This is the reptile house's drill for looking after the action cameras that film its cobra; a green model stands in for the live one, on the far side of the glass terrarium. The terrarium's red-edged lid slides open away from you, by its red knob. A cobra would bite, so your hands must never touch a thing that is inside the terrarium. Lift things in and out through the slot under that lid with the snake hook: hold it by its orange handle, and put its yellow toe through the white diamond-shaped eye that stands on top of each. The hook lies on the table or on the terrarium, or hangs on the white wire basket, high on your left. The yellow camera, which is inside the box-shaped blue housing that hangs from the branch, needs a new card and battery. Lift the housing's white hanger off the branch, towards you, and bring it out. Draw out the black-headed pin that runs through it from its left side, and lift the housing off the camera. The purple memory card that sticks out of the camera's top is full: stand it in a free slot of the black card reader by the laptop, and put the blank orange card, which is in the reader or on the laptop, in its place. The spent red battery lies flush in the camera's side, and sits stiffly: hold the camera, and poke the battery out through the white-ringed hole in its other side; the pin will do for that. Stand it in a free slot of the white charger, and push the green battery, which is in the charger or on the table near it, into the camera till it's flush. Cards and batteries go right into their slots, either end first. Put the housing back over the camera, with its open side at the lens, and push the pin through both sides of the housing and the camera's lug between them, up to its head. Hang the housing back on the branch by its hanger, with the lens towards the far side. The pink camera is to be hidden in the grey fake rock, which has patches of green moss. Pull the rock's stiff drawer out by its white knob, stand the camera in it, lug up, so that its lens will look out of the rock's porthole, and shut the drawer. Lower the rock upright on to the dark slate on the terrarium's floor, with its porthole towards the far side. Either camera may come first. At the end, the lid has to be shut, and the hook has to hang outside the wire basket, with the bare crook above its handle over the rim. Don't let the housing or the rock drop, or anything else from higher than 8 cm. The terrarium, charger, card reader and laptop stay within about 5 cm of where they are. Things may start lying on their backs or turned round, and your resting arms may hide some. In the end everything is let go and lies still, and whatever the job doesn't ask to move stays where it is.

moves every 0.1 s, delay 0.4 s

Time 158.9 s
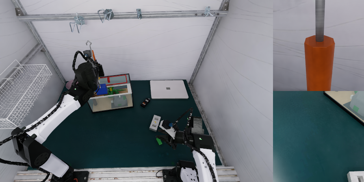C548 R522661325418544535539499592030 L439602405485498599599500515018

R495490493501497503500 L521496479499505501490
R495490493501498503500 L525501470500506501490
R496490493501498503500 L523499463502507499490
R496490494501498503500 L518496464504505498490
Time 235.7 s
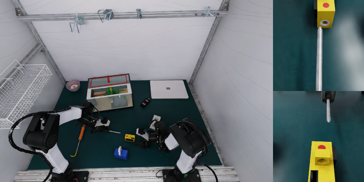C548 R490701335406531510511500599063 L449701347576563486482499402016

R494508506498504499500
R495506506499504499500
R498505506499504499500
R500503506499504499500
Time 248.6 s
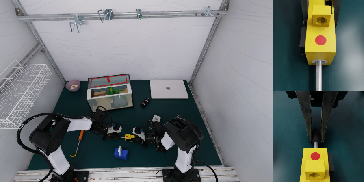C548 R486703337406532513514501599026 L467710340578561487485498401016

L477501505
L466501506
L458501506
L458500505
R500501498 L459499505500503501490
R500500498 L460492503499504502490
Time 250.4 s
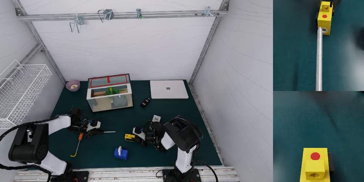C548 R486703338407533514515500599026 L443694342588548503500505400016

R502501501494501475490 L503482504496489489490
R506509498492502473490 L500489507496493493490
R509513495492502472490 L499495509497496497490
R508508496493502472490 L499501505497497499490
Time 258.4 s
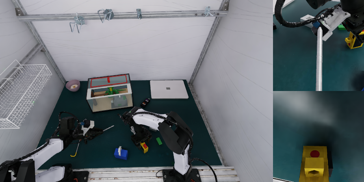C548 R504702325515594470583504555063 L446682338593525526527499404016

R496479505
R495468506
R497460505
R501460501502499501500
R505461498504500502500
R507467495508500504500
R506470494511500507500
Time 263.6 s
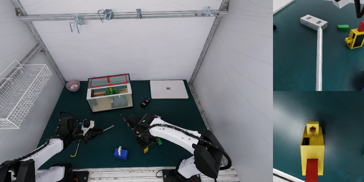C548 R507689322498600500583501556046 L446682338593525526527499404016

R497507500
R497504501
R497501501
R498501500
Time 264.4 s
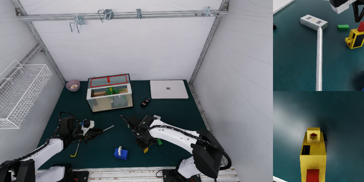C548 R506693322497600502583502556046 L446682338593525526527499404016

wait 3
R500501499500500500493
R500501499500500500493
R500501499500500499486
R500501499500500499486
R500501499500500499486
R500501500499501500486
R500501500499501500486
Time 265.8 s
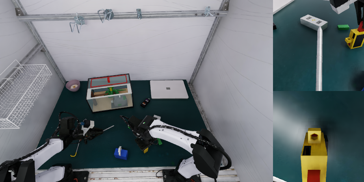C548 R506693322497600502583502556016 L446682338593525526527498404016

R500501499500500499495
R500493500
R500485500
R500478500
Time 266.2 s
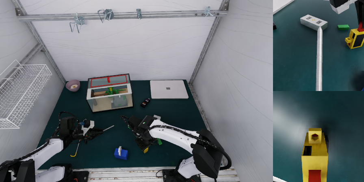C548 R506693322496600502583502556012 L446682338593525526527498404016

R500472500
R504472506500498500490
R508472511500495500490
R513481520500490499490
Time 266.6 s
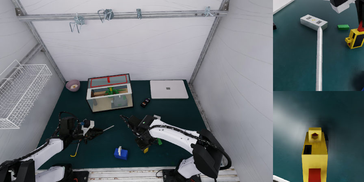C548 R506691322497600501583502556012 L446682338593525526527498404016

R517489527500485499490
R518496530499482498490
R517499530499480498490
R514498531500478499490
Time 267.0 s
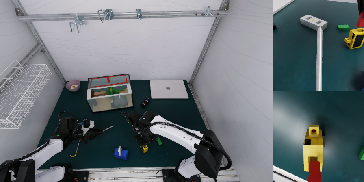C548 R506684325495600502582503557012 L446682338593525526527498404016

R514497532501478500490
R513496533502478500490
R513496534502478501490
R512497535502478501490
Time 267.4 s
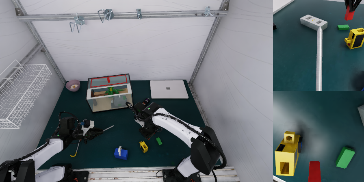C548 R511684334497600500575502566012 L446682338593525526527498404016

R512498536502478501490
R512498536502478500490
R511498534502479500490
R508497525503484500490
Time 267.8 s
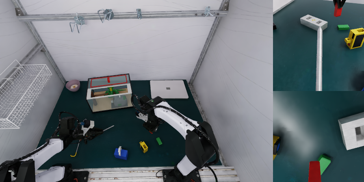C548 R516684344497600499563503577012 L446682338593525526527498404016

R507500521502486501490
R506503517502488500490
R505505518502490500490
R503506514502492500490
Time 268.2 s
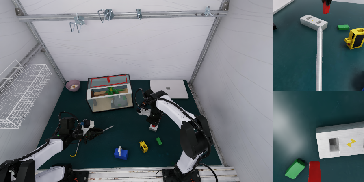C548 R520685354497600499549503587012 L446682338593525526527498404016

R501505510502495501490
R500506507502497501490
R501508504
R502511501
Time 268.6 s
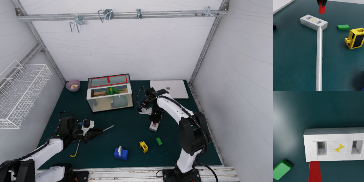C548 R522688357497600499541503591012 L446682338593525526527498404016

R502511501
R502508501
R501505501
R502504500
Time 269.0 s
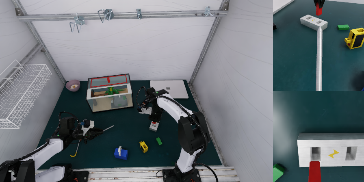C548 R522689359496600501538501592012 L446682338593525526527498404016

R502503500
R502503499
R502503499
R503503499
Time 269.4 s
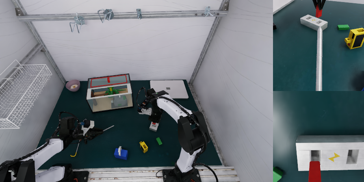C548 R522691360496600501538500592012 L446682338593525526527498404016

R502503499
R502503499
R502503499
R503503499
R502503499
R502502499
R502502499
R502502499
R502505499
R502508499498499499490
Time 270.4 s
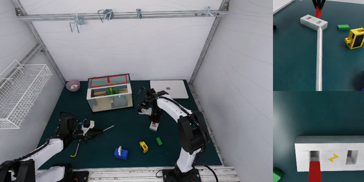C548 R522691360496600501538500592012 L446682338593525526527498404016

R502510499
R502510499
R502510499
R502510500
R501507501
R501504501
R501502501
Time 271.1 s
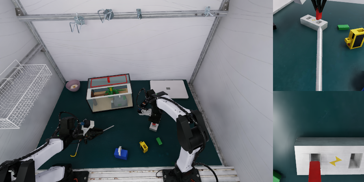C548 R522694359496600500538501593012 L446682338593525526527498404016

R502502500
R502502499
R502501499
R502501499
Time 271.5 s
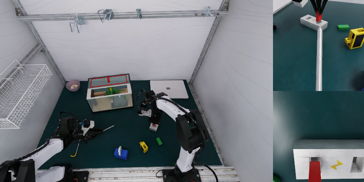C548 R522695360496600500538501593012 L446682338593525526527498404016

R502501499
R502501499
R502501499
R502501499
R502501499
R502501499
R502501499
R501501499
hold
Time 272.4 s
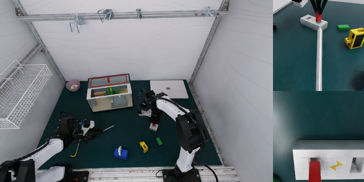C548 R522695360496600500537501593012 L446682338593525526527498404016

hold
hold
hold
R503500498
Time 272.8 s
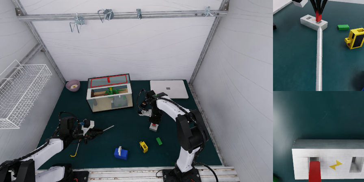C548 R522696360496600500537501593012 L446682338593525526527498404016

R506499497
R509498496
R509498496
R508497496
R507496496
R505496497
R504496497
R502496498
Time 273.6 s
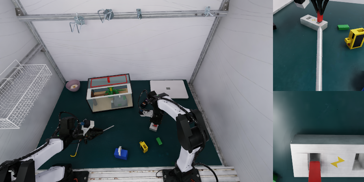C548 R525697359497600498537503593012 L446682338593525526527498404016

R502496498
R502496498
R502496498
R502496498
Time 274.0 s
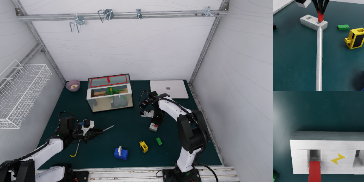C548 R526697358497600499537503593012 L446682338593525526527498404016

R502496498
R501496499
R500496500
R499496501
R499496501
R499496501
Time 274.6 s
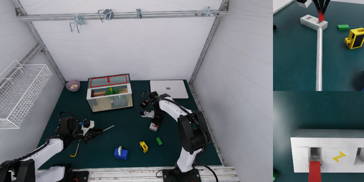C548 R526697358497600499537503593012 L446682338593525526527498404016

R499496501
R496496502501500499490
R493495503
R491495505
R491495506
R489497507
R489501507
R489501507
R491502506
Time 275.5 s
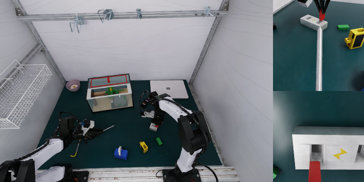C548 R527696357498600498537502593012 L446682338593525526527498404016

R493503505
R494503504
R494503504
R494503504
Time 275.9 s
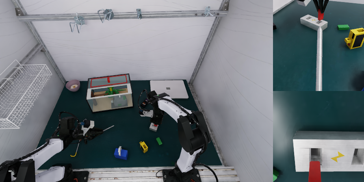C548 R525695358498600500537501593012 L446682338593525526527498404016

R494503505
R494503505
R495503504
R496502503
R496502503
R496502503
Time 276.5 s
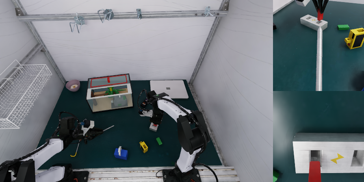C548 R524695359498600500537501593012 L446682338593525526527498404016

R497502503
R497502503
R497502503
R497502503
R497502503
R497501503
R497501503
R498500502
R499500502
R499500502
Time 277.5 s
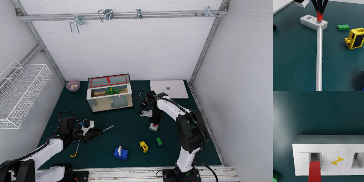C548 R524696359498600499537502593012 L446682338593525526527498404016

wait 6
R498500500
R497501500
R498501500
hold
hold
hold
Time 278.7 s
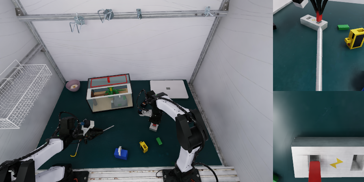C548 R523696359498600499538502593012 L446682338593525526527498404016

R500505501
R500508500
R500511500
R501513498
R502515496
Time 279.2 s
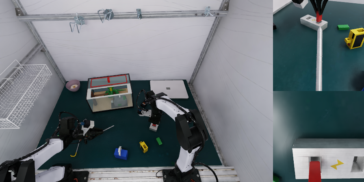C548 R523696359498600499538501593012 L446682338593525526527498404016

R502516494
R503517494
R503517495
R503516495
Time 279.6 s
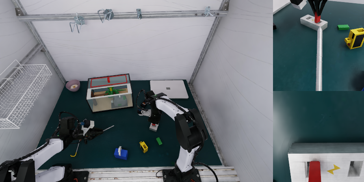C548 R522697361497600501538500593012 L446682338593525526527498404016

R503517495
R503517495
R503517495
R503516495
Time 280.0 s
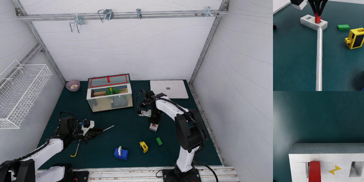C548 R522697360497600501538500593012 L446682338593525526527498404016

R503516495
R503517495
R503517495
R503517495
R503516495
R503516495
R503517495
R503510494
R503503494
R503497494
R503491495
R502484496
R502479496
R503484495
R504490493
R504495492
R503495494
R503495495
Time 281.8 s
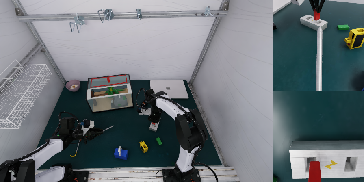C548 R522693361497600501538500593012 L446682338593525526527498404016

R502495496
R502495496
R502495496
R502495496
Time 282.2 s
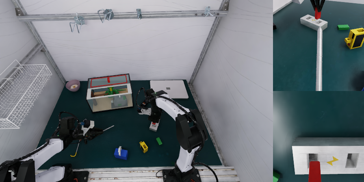C548 R522693361498600500538501593012 L446682338593525526527498404016

R502495496
R502495496
R502495497
R501495498
R501496499
R501496500
R500496500
R500496500
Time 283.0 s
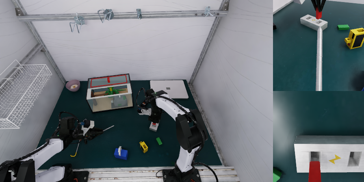C548 R522693360498600498538502593012 L446682338593525526527498404016

R500496500
R501496500
R500496500
R500496500
R500498500
hold
R500498500
hold
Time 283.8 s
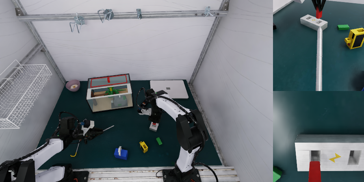C548 R522692359498600499538502593012 L446682338593525526527498404016

hold
R500498500
R500498500
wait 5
R501504500
R501507500
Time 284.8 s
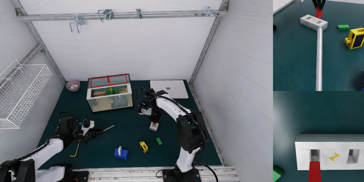C548 R522692359498600499538501593012 L446682338593525526527498404016

R501510500499501500490
R501513500
R501515500
R501517500
R501515500
R501513501
R501511501
R501510500
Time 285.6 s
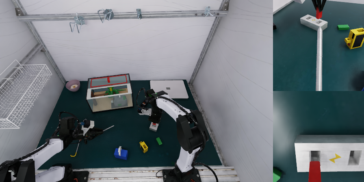C548 R522693359498600500538501593012 L446682338593525526527498404016

R501510499
R502510499
R502510499
R501510499
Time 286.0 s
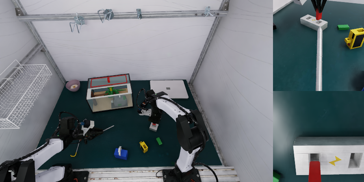C548 R522694360498600500538501592012 L446682338593525526527498404016

R501510499
R501510499
R501510499
R502510499
R501509499
R501507500
R500506500
R500506500
R500506499
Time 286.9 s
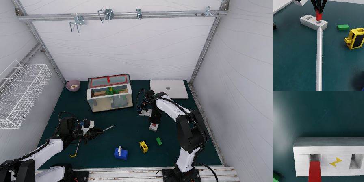C548 R522695359498600500538501592012 L446682338593525526527498404016

R500506499
R501506500
R501506500
R501506500
R500506499
R500506499
R500506499
R500505499
R500505499
R501510499
R501513499
R501515499
R500514500
R500513501
R500514500
